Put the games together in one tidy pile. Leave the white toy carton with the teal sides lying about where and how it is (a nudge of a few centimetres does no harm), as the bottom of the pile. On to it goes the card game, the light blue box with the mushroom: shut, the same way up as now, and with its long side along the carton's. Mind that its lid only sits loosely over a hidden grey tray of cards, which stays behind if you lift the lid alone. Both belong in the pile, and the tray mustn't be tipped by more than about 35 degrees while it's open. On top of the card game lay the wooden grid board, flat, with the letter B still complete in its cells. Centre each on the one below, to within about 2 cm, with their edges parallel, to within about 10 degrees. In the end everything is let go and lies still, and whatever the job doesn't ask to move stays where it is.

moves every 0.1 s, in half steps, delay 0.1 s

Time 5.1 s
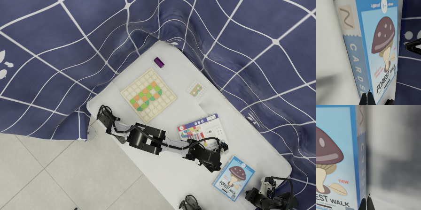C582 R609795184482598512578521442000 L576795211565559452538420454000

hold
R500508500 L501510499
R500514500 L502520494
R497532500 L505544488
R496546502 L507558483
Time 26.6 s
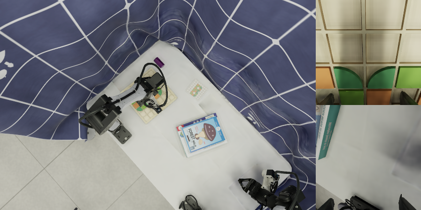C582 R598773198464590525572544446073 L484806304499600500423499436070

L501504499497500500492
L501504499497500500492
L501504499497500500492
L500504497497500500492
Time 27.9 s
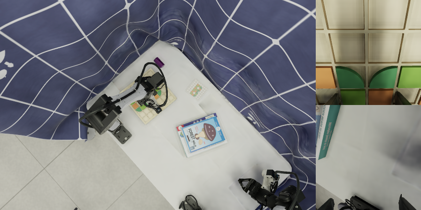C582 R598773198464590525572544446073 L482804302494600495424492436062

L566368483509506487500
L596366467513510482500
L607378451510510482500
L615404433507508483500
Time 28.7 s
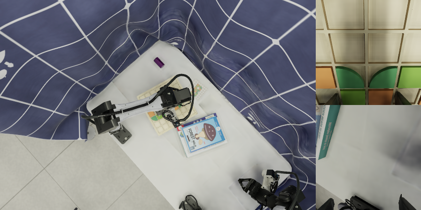C582 R598773198464590525572544446073 L510779286498600500413499452062

L619476408499506489500
L616484408498508490500
L617490406498510490500
L613498408498510490500
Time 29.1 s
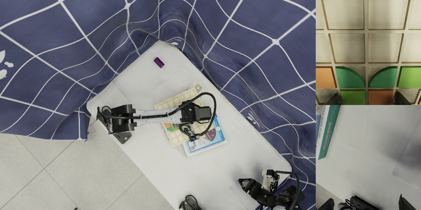C582 R598773198464590525572544446073 L533781271501600501408501460062

L610502408498510490500
L594504418497508492500
L583504427497504492500
L556494448497500492500
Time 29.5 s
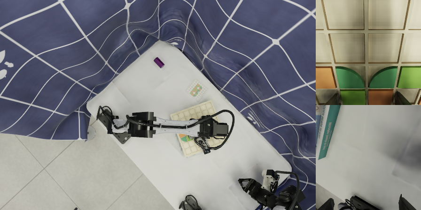C582 R598773198464590525572544446073 L549787259502600501406502467062

L537486461497498492500
L521474473497498492500
L514470478497498492500
L509470478497498492500
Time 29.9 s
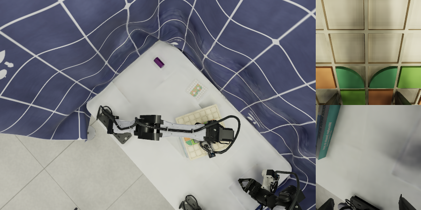C582 R598773198464590525572544446073 L553788256502600501406502467062

L507472480498500493500
L507472480497500495500
L507472480497500495500
L507478483498500493500
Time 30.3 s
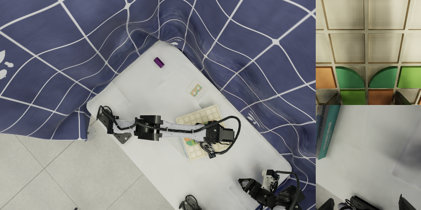C582 R598773198464590525572544446073 L553787255503600501406503467062

L502486489
L500490494
L500490500
L500490500
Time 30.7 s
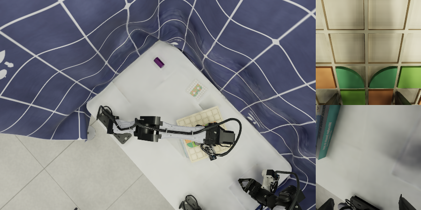C582 R598773198464590525572544446073 L554786254504600500406504467062

L500490500
L500490500
L500490500
L500492500
L500490500
L499492501
L500492500
L499496501
hold
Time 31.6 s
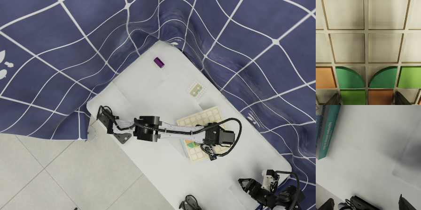C582 R598773198464590525572544446073 L554785254505600500406505467062

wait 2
L496510502499500504500
L496516502
L495522503498500506500
L492528503498500509500
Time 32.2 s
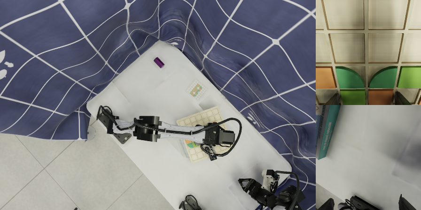C582 R598773198464590525572544446073 L554785253505600499406505467062

L490534502499502510500
L492540503501502511500
L490540505501502511500
L493538505499502510500
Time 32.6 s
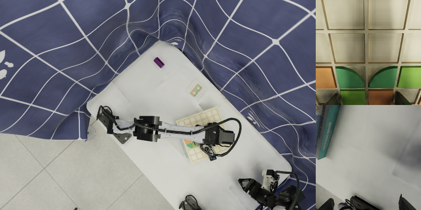C582 R598773198464590525572544446073 L553785253504600498406503467062

L493536505499502510517
L495532503501502508517
L495526503502502507510
L496520504500502506500
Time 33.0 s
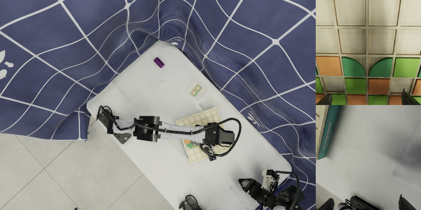C582 R598773198464590525572544446073 L553786253504600498406503467078

L498504506501502501500
L499490504500502497500
L499462504
L497440503
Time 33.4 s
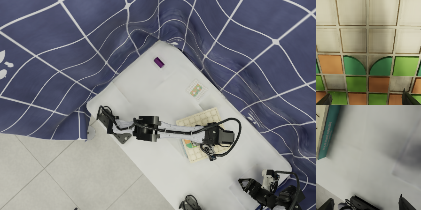C582 R598773198464590525572544446073 L553783253505600498406504467078

L506434502
L511440502
L511470502
L510500504
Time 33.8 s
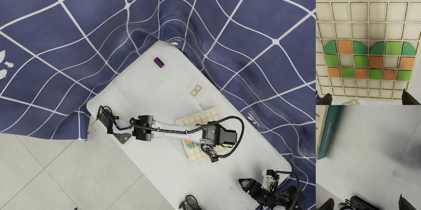C582 R598773198464590525572544446073 L553767253510599497406509467078

L509526502501502508500
L507540504501502511500
L507546504502502513500
L507546504502502513500
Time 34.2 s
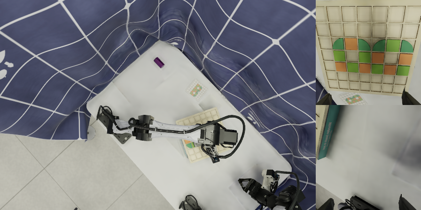C582 R598773198464590525572544446073 L553764253511599497406510467078

L507544504502502513500
L507544504501502511500
L504538504502502510500
L503524503500502506500
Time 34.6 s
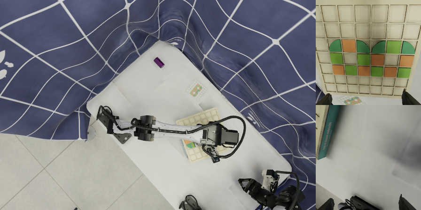C582 R598773198464590525572544446073 L553768253508600498406507467078

L500512503
L500506503
L499506504
L499506504
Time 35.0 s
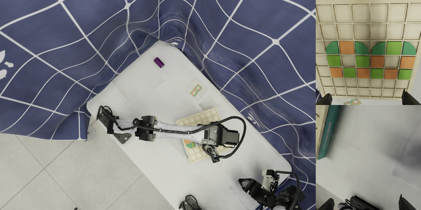C582 R598773198464590525572544446073 L553769253506600498405505468078

L499504501
L499506501
L499504499
L499504499
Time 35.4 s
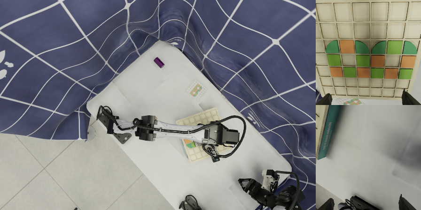C582 R598773198464590525572544446073 L553770253506600498405505468078

hold
hold
hold
hold
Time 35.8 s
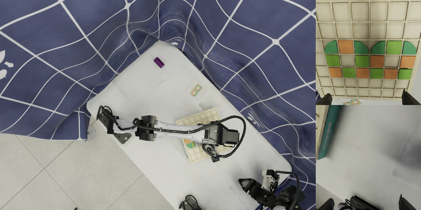C582 R598773198464590525572544446073 L553770253506600498405505468078

hold
hold
hold
hold
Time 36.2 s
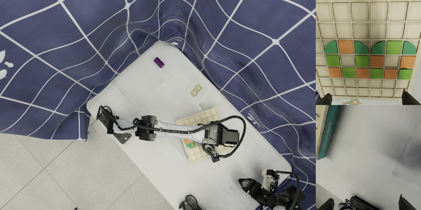C582 R598773198464590525572544446073 L553770253506600498405505468078

hold
hold
hold
hold
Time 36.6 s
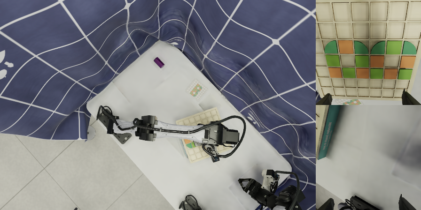C582 R598773198464590525572544446073 L553770253506600498405505468078

done
